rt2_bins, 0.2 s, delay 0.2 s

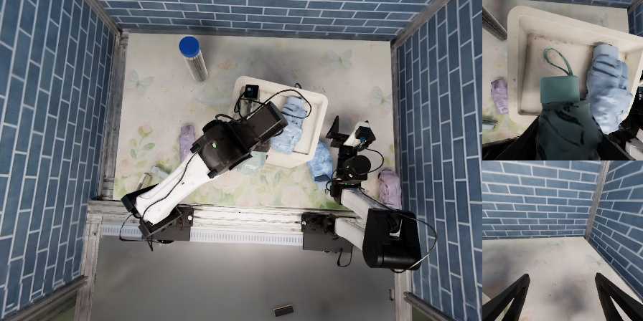R 360 -334 147, 98 -15 -9, -15 -99 5, 92. L 275 -1 311, 39 -21 -90, -9 -98 18, 52. Camera 124 24 926, 11 1 -99, 5 -100 -1

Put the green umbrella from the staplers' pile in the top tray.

0 128 128 128 128 128 128 0 138 123 120 128 128 127 223
